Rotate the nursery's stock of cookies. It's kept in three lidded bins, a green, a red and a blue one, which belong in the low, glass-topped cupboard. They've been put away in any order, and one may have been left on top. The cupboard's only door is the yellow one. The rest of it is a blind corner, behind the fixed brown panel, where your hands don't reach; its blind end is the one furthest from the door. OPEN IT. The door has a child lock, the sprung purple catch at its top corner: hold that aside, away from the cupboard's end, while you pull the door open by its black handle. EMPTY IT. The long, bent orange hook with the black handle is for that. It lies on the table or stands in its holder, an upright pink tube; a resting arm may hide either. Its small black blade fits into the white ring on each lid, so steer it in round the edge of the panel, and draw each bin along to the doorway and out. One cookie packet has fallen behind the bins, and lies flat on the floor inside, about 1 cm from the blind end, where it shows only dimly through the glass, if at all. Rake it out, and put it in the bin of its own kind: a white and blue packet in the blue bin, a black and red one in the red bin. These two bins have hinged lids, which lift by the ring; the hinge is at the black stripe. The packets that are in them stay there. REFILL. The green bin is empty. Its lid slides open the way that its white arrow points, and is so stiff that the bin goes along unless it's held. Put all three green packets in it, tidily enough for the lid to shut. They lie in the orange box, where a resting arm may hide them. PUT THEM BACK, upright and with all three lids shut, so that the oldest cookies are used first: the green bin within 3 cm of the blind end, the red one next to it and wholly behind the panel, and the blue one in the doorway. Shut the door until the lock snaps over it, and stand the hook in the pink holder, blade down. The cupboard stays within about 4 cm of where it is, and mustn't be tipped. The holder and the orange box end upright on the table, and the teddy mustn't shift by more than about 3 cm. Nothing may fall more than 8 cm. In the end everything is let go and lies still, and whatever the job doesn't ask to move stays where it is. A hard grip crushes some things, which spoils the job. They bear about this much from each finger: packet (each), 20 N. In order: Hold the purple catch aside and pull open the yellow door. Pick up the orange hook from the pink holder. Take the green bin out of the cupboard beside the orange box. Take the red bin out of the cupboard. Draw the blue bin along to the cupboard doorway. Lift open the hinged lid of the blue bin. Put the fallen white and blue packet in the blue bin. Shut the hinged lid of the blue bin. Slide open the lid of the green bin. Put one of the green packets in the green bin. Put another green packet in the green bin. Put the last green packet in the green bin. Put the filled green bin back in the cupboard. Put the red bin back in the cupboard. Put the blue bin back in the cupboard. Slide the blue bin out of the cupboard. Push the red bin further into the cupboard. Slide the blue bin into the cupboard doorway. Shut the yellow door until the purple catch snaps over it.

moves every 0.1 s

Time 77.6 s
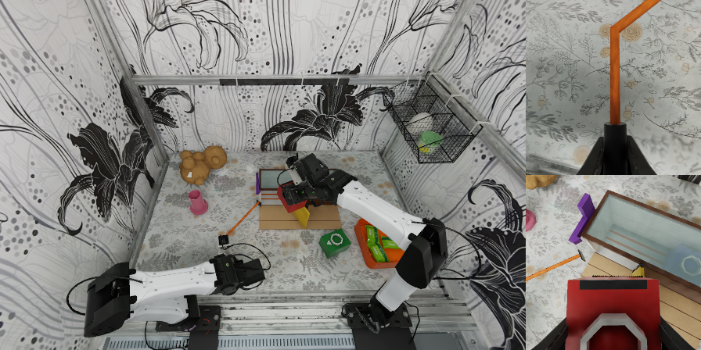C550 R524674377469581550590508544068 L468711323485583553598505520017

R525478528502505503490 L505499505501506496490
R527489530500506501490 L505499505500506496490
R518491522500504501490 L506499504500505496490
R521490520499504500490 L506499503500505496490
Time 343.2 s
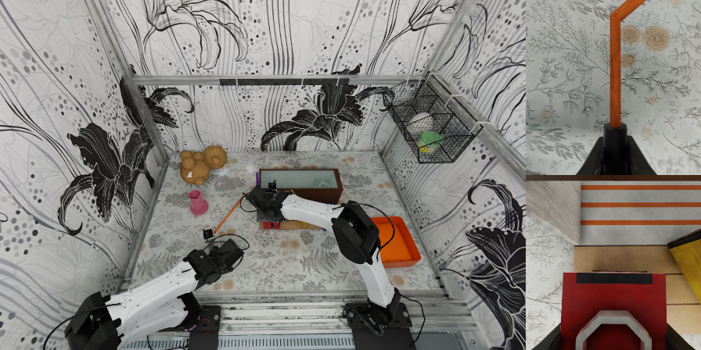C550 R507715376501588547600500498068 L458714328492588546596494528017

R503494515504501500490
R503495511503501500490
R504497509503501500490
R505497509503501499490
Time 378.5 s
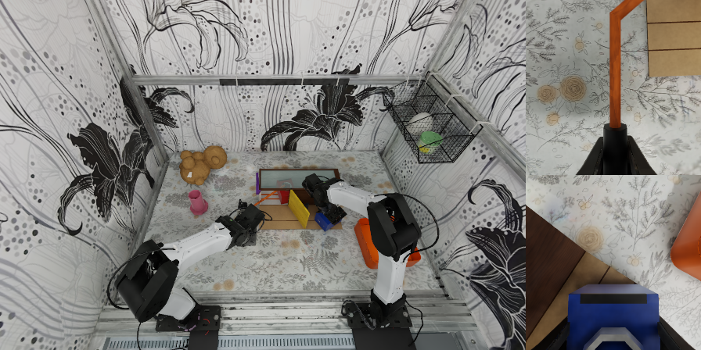C550 R571714376543587525553498415068 L480710349503591541600498497017

R498475470500490500490 L480501472499492504490
R492475466501487501490 L481501472499494503490
R489480466502485502490 L483503472499495503490
R490486462501485501490 L483503471499496502490
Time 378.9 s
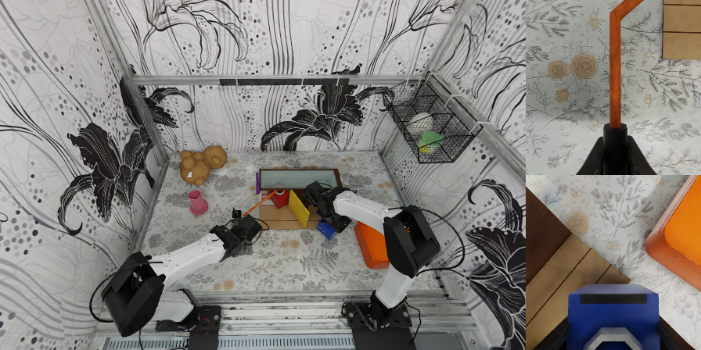C550 R570709365540587529563497422068 L476711341501591542600498503017

R482487467501481502490 L482503469499496502490
R474487473502478503490 L481504466499496502490
R466490478502474503490 L480504466499497502490
R461492483502473503490 L480504468499497502490
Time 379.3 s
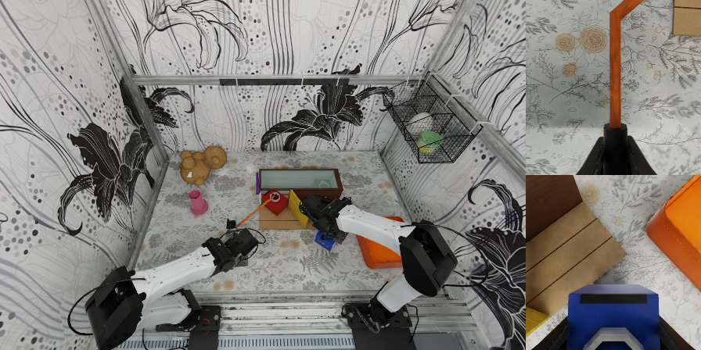C550 R563707355533587537578497438068 L473712332502591542600496504017

R458493487502473504490 L481504470500496502490
R458494488502472504490 L481504471500496502490
R458494488502472504490 L475503481500491502490
R457493488502472504490 L469502492500486502490
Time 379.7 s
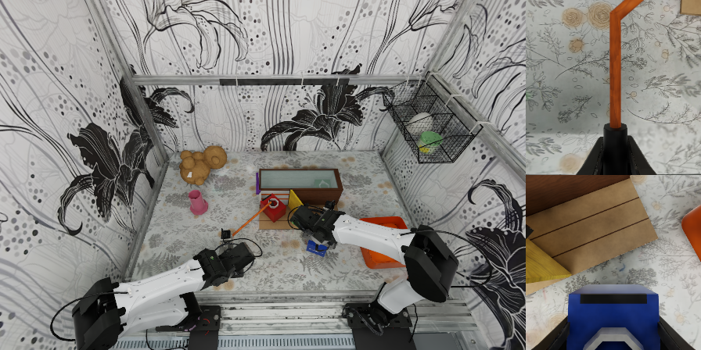C550 R551707351522587545592496462068 L470713325504590543599492507017

R455492492502474504490 L463501504500480503490
R453493495501475505490 L458501512500476504490
R451493504501480504490 L465501510500480504490
R447494513501484504490 L469501507501482506490
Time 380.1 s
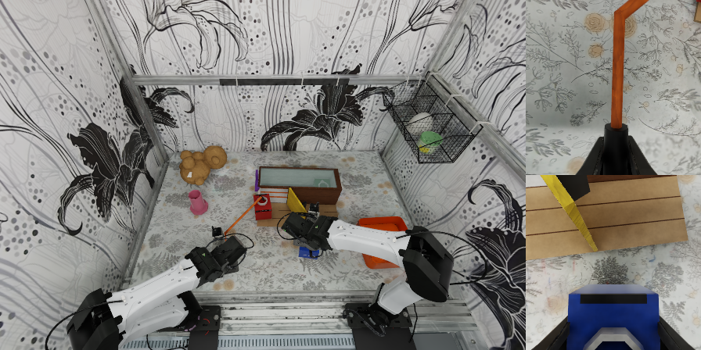C550 R540708349513587547598495483068 L465713327502591542598489518017

R452494516501488504490 L474501502502485506490
R454494519501490505490 L481500501502490506490
R455493521501492505490 L488499501502494504490
R451493523501492504490 L490500500501496504490
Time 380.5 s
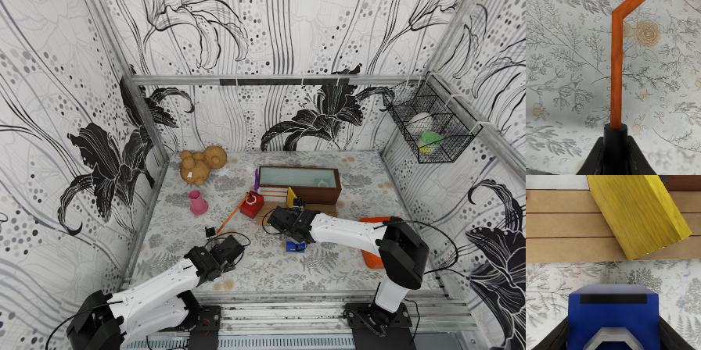C550 R529708354509587548599496490068 L461713328496590543596492527017

R454494527501492504490 L492500499500498503490
R458494530501493503490 L495500498
R464494530500493503490 L497501498
R471494535500494504490
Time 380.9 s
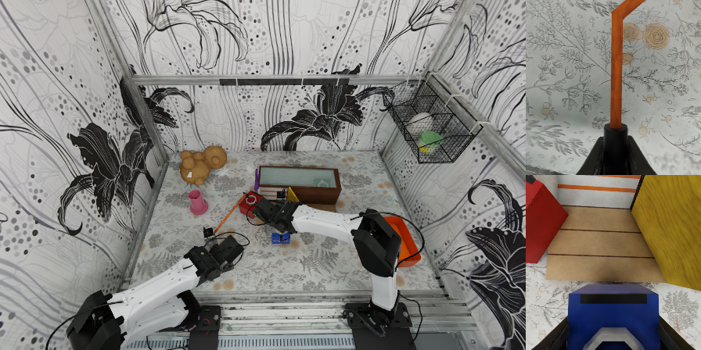C550 R514709364505587549600496496068 L459713328492590543595494530017

R480494540500496504490
R484494543501497503490
R486494532501497503490
R486498526501497504490
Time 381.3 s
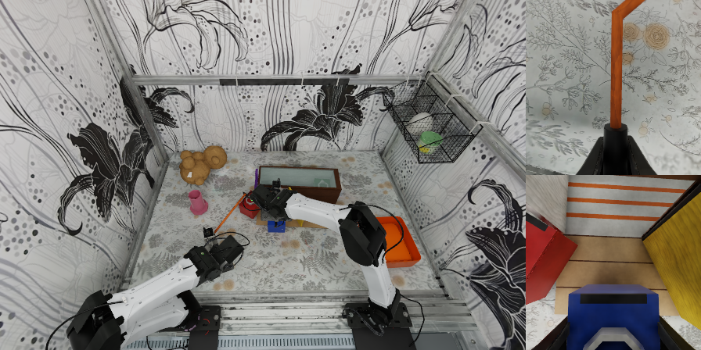C550 R511710375505587549600496496068 L459713328492590543595494530017

R488499522501498504490
R487500524502498505490
R488499524502499505490
R489496518502498505490
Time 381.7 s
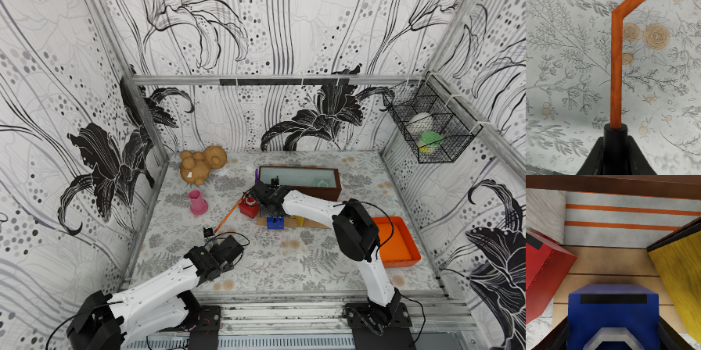C550 R511713381506588548600496496068 L459713328492590543595494530017

R489496512502498505490
R490497508502499505490
R491500506502499505490
R491500506502499505490
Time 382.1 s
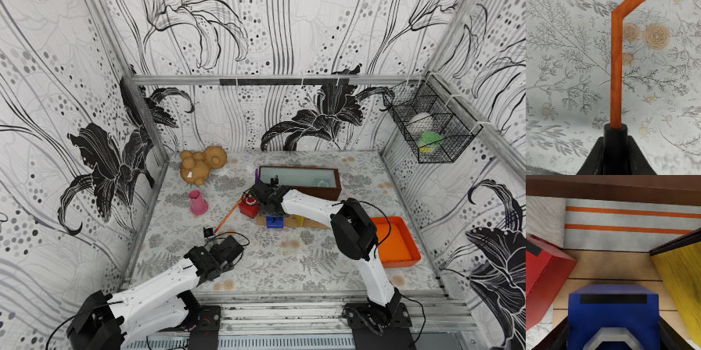C550 R510714382506587548600496496068 L459713328492590543595494529017

R492498506502499505490
R493498505501499504490
R493501504501499504490
R492503505501499504490
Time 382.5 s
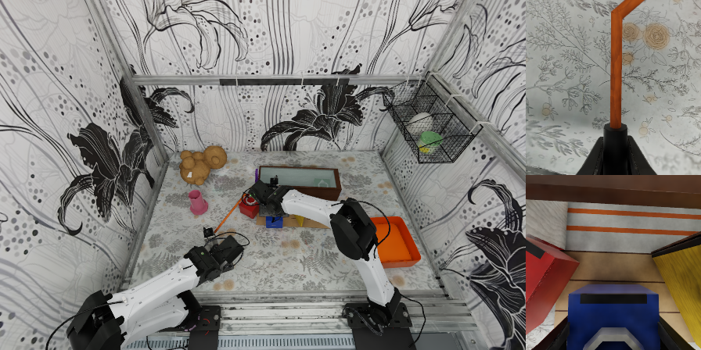C550 R510714382505587549600496496068 L459713328492590543595494529017

R493504504501499504490
R494506503501499504490
R495505503501499504490
R495505502500499503490
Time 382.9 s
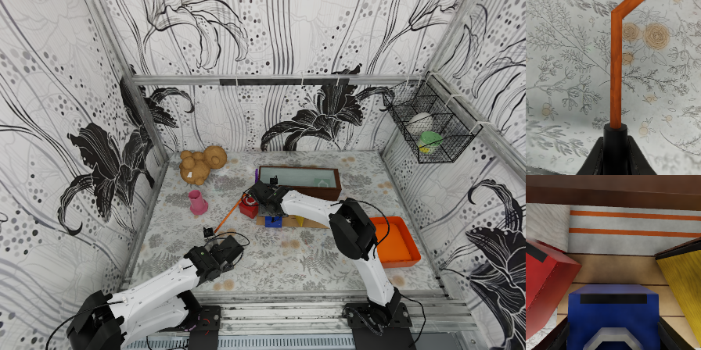C550 R509715383504587550600498496068 L459713328492590543595494529017

R496504501
R497504501
R496504501
R496504501
R497504501
R497504500
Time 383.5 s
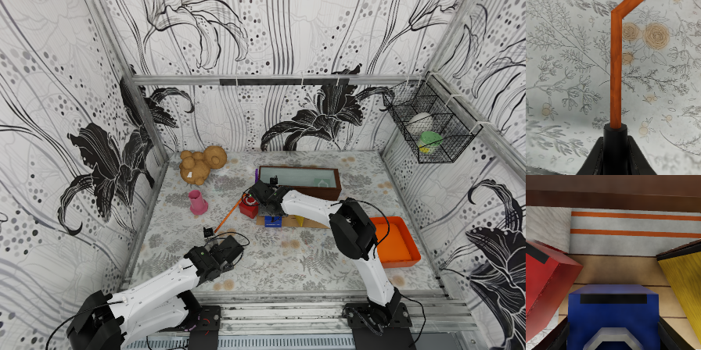C550 R509715383503587550600499496068 L459713328492590543595494529017

R498504500
R498504499
R499504499
R499504498
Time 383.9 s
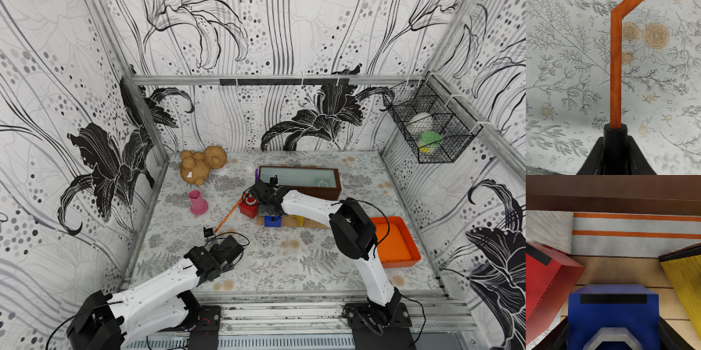C550 R508715384502587550600500496068 L459713328492590543596494529017

R499503498
R500503498
R500503498
R500503498
R500503498
R500503498
R500503498499499500515
R500503498499499500515
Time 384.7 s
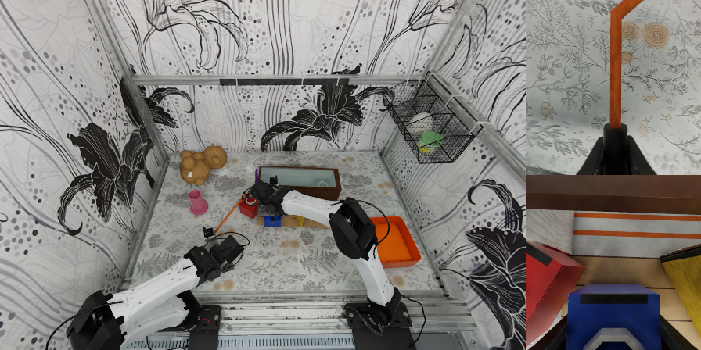C550 R508716383502587549600500496076 L459713328493590543596494529017

R500502498499499500511
R499497500
R499495502
R500495502
R503490498500500498500
R507484495498501496500
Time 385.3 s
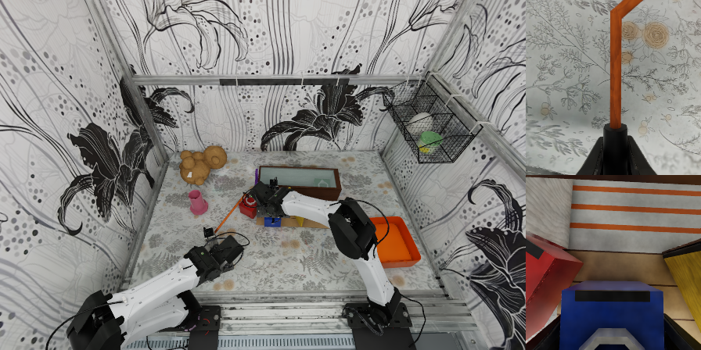C550 R509717382502588548600499497082 L459713327493590543596494529017

R504470497499500497500
R500455501501499500500
R498449502503499501500
R504447495505493503500 L500501497502502499490
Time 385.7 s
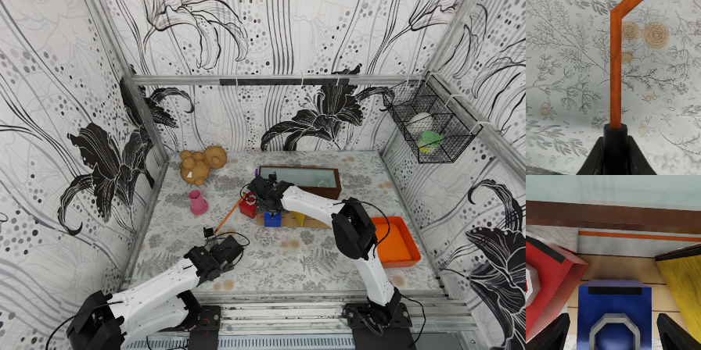C550 R508709383502588548600499498082 L459713327493590543596494529017

R510444488508487505500 L500503494502503498490
R517444479509482506500 L502506487504508496490
R516444478511479508500 L506506482506512494490
R514450480512477508500 L514502482506515494490
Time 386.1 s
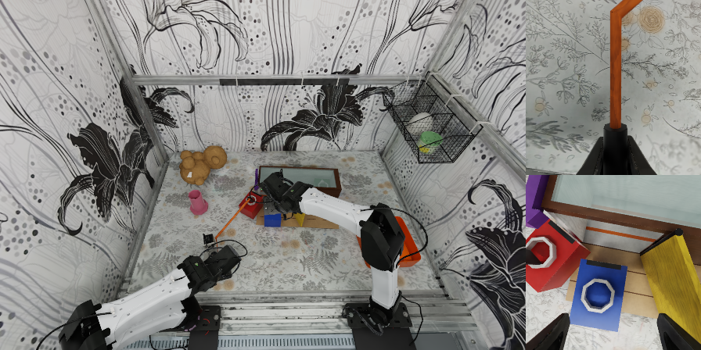C550 R514696376491585552599501515082 L460716322501589546598489519017

R513457481512475508500 L520496486504516495490
R512464481511474508500 L526489494501513499490
R511466481511473509500 L529484499500511502490
R510469480512473509500 L524484503500506501490
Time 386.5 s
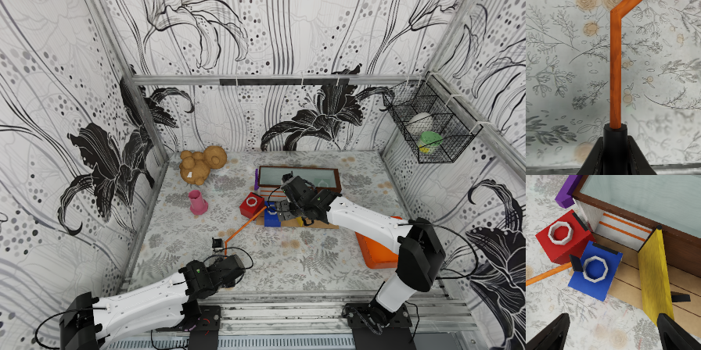C550 R521689368474581553593505537082 L466715319507589544600491503017

R509471479513473510500 L518485505502503498490
R509476477513472510500 L510490504503500497490
R509480477513472510500 L508491504502500496490
R510485477512473509500 L507491504503500496490
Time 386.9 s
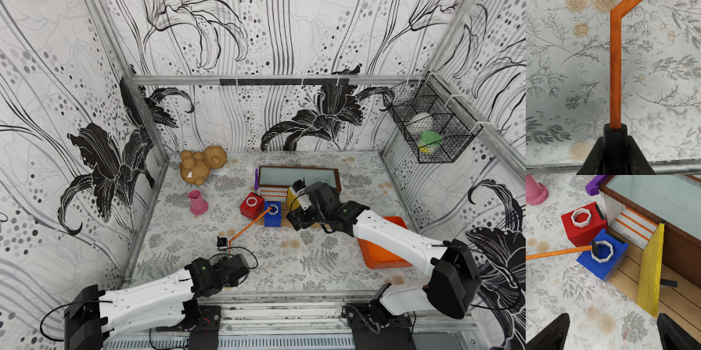C550 R528687362459576551583506556082 L468714319507590544600492501017

R510490477512473509500 L507491504503499496490
R510494476512473510500 L507491504502500497490
R509498474513472510500 L505493504502499498490
R507499474513472510500 L503496503
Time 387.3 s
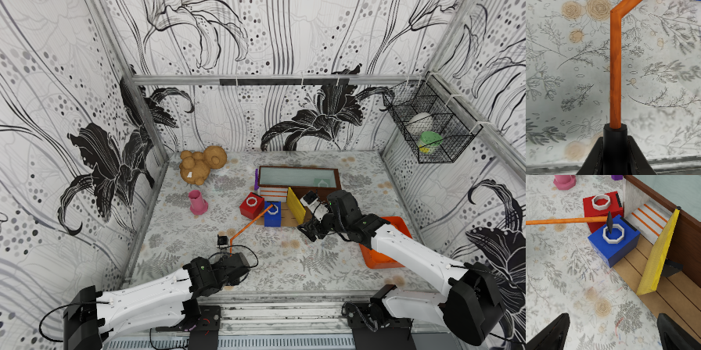C550 R535690355445570545568507573082 L470712320510589545599489501017

R503498477513473509500
R501496480512476509500
R496492486510482507500
R496491487509485507500
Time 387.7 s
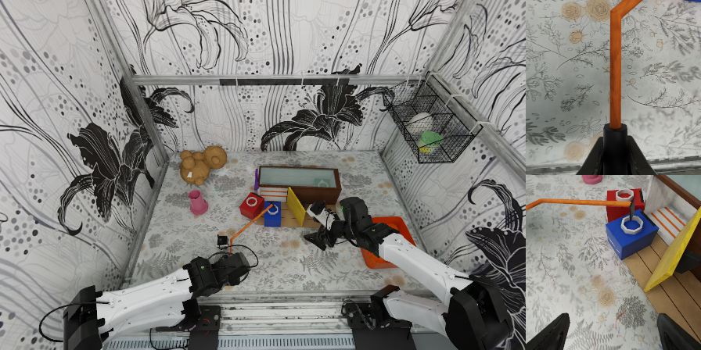C550 R539694349433564536551505586082 L470711320510589545599489501017

R496491489508487506500
R500495489507488506500
R500495490506489505500
R500495490506490505500
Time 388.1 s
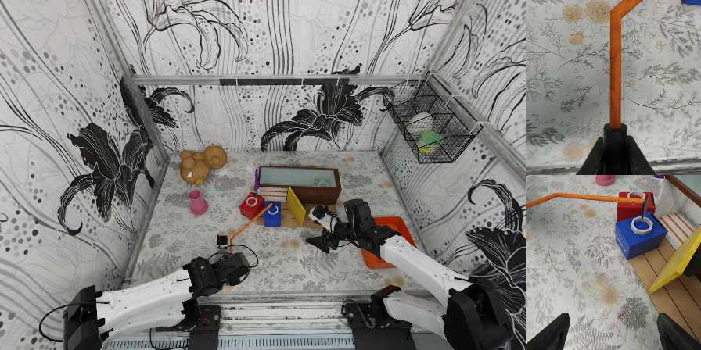C550 R540695347428562532544503590082 L470711320510588546599488501017

R499494490506490505500
R500495489506491505500
R499495491505492505500
R498494492504493505500
